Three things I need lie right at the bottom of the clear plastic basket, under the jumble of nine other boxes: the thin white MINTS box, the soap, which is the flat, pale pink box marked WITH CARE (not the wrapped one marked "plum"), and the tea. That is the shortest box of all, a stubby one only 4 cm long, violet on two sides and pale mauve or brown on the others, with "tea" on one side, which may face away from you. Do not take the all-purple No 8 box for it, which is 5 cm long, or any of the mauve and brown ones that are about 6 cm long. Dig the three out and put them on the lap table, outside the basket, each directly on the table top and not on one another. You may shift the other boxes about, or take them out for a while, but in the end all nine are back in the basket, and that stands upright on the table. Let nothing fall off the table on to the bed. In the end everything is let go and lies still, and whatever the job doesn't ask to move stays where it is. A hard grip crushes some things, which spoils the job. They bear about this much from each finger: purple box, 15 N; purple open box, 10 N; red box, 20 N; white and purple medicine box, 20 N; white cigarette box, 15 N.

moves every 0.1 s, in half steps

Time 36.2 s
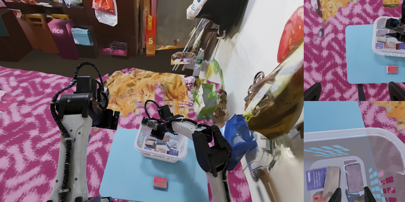C547 R505702379454586523532492594034 L456631348506590543599499488094

R484530442486502503511
R488532468491502504507
R489516488
R489508494
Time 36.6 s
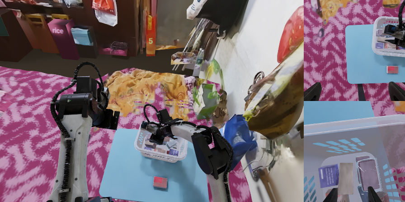C547 R505705374454587520533496594042 L456631348506590543599499488094

R488506492
R490508492
R490508490
R490506490
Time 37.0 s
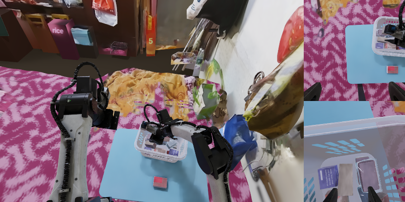C547 R505705374454586520534496594042 L456631348506590543599499488094

R492504491
R493502493
R495502495
R498502498
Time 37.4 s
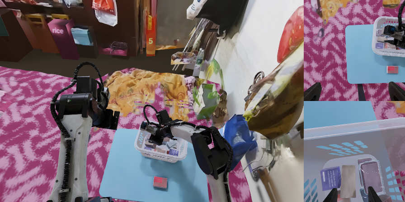C547 R504705373452586519533497594042 L456631348506590543599499488094

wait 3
R503518495495500497500
R505534493493500493500
R506548489490500492500
R507552486488500492500
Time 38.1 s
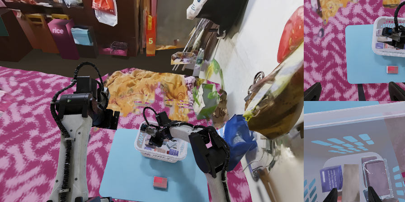C547 R504711372454587516533500594042 L456631348506590543599499488094

R508544488490500492500
R508538490493500493500
R505524495495500495500
R504514499
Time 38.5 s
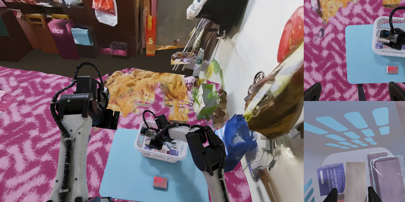C547 R505716370456589512533503594042 L456631348506590543599499488094

R502506502
R502500502
R503500504
R502502502
R502500502
hold
R503500504500500498481
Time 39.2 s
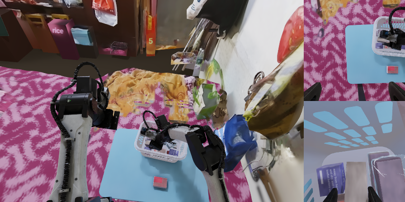C547 R505717370456589512533504594038 L456631348506590543599499488094

R501500504500500498481
R502500502500500498489
hold
hold
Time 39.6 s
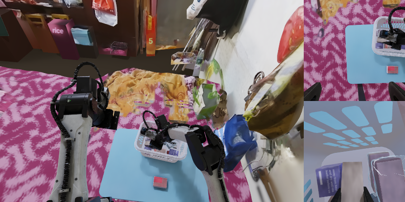C547 R505717370456589512533504594027 L456631348506590543599499488094

R502500500
R499486506504500499506
R498470511506500501500
R495454515509500504500
R491438518513500506500
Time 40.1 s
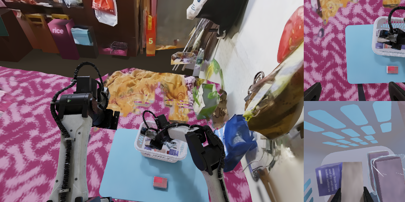C547 R505717370457590511533504594027 L456631348506590543599499488094

R491440518513500506500
R491442518513500506500
R491444516513500506500
R491446516511500506500
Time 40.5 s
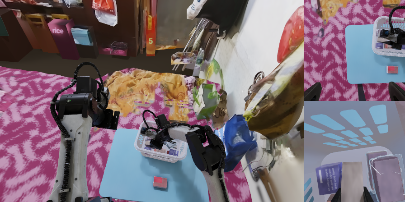C547 R505716370457590512533503594027 L456631348506590543599499488094

R491448516511500506500
R491448516511500506500
R491454514511500506500
R494468509507500505500
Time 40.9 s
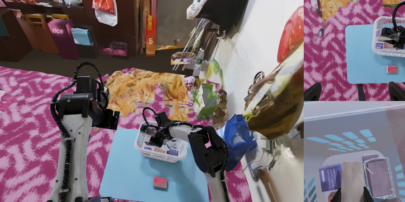C547 R504710372455588516533500594027 L456631348506590543599499488094

R497490505
R498506500
R500508500
R500508500
R500508500
R500508500
R500508500
R500508500
R500508500
R500508500
R500506500
R498468498
R498428498
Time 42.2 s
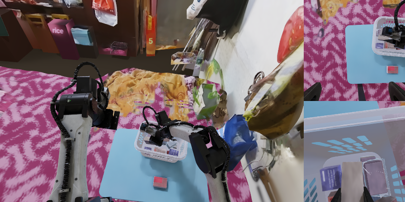C547 R504708373455588517533499594027 L456631348506590543599499488094

R489370514507504507500
R481320528515508513500
R477296509521516522500
R478298480520520529500
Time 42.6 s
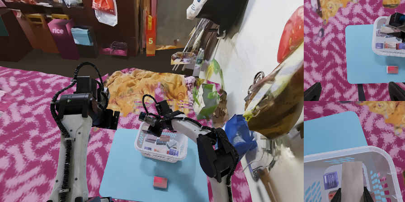C547 R501685378449582527537492593027 L456631348506590543599499488094

R485348423514524530500
R490402386508526531500
R494460367505528534500
R496482376509532537500
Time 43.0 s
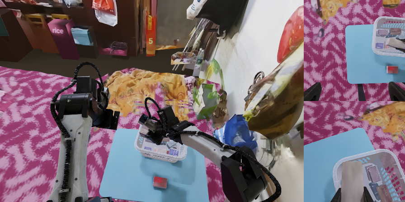C547 R499672357442574534545495589027 L456631348506590543599499488094

R497508384513530536500
R497524393515528536500
R495558411514520530500
R494588428513514526500
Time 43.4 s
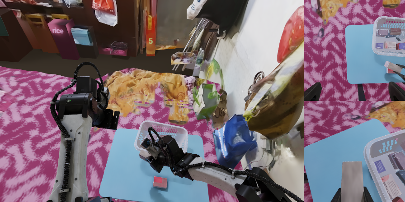C547 R499684334437568537551500586027 L456631348506590543599499488094

R494604469513514522500
R492614500514512518500
R492606522516512517500
R491590526518510517500
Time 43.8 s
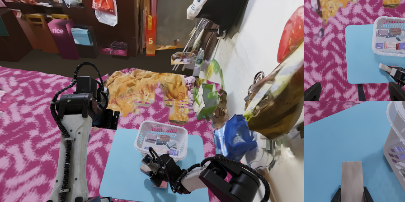C547 R500710328438569536552503585027 L456631348506590543599499488094

R487552527520508518500
R487528527520508518500
R490498522518508517500
R495484517515508513500
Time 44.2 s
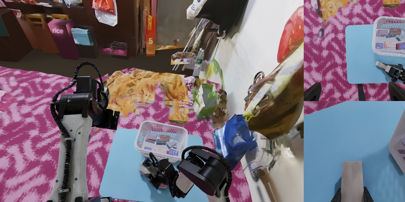C547 R499718330435564540553501585027 L456631348506590543599499488094

R498478513512508510500
R504486507507506505500
R509494502505506503500
R511496502502506502500
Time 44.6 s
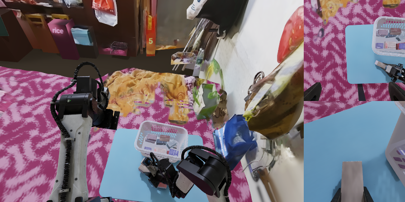C547 R498716332433561543554500584027 L456631348506590543599499488094

R510498500
R508500500
hold
hold
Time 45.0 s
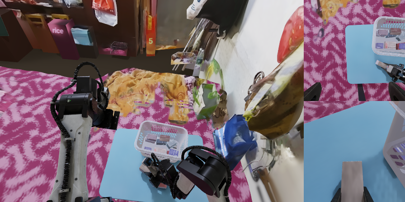C547 R499716332434561544555500583027 L456631348506590543599499488094

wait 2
R503512495497500496500
R508524490495500495500
R510532488493500493500
R513540485492500491500
R510532488493500493500
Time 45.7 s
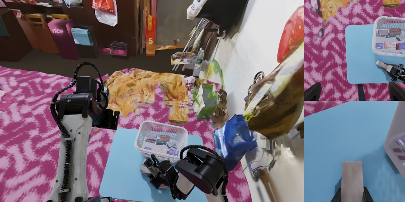C547 R500719331436563543556500583027 L456631348506590543599499488094

R506520491495500495500
R503512495
R501510496
R501510496498498498524
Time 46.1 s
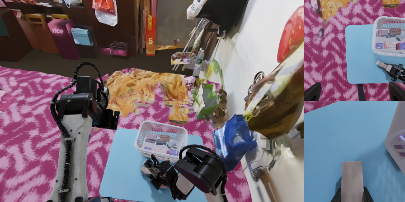C547 R500720330436564543556501583031 L456631348506590543599499488094

R501510496498498498524
R496490501502498502515
R487468509507498507500
R481446516512498510500
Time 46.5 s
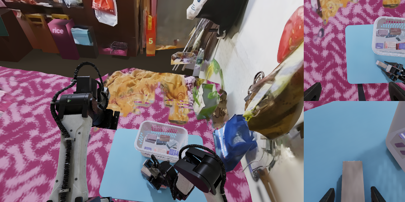C547 R501720330436564543556501583050 L456631348506590543599499488094

R474426522515498515500
R474392522515498513500
R479376516510498510500
R498380492498492492500
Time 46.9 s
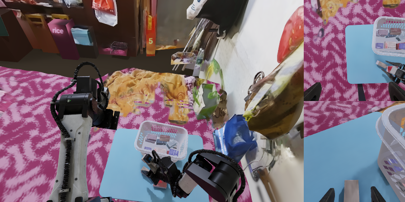C547 R497705334431555547556499583050 L456631348506590543599499488094

R518404468485486474500
R537426468475478456500
R550438476470472443500
R564458495465472436500
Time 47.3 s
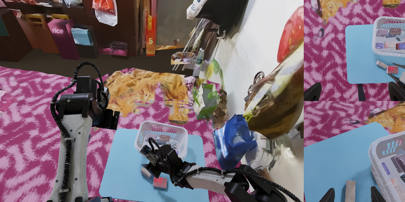C547 R498686335436565541550495586050 L456631348506590543599499488094

R579474509460472430500
R586494512453472430500
R585508508450470430500
R586526499444468432512
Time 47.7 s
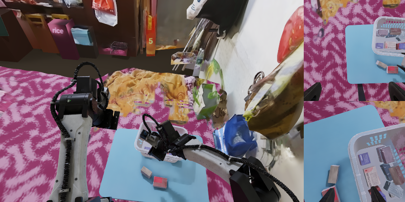C547 R505680346456586527542493591053 L456631348506590543599499488094

R587528495442466434512
R582528502445466439506
R581528508448468443500
R565544528458472453500
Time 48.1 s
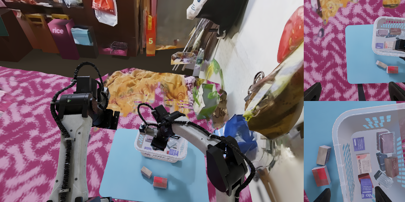C547 R510686356477597505530502595061 L456631348506590543599499488094

R550554545468476462500
R536584540478482474500
R531606531484486483500
R530612506487490488500
